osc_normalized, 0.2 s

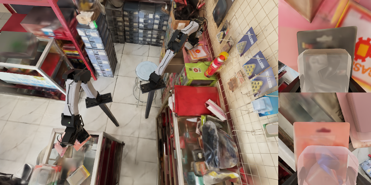R 258 -367 376, 13 -22 -97, -85 -53 1, 73. L -267 662 383, -8 23 -97, 94 33 0, 69. Camera 466 -26 1313, -39 11 -91, 28 96 0

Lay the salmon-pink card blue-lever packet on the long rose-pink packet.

[-0.074, -0.161, -0.002, 0.002, -0.004, 0.081, -0.45, -0.001, 0.000, 0.002, 0.000, 0.000, 0.000, -0.39]
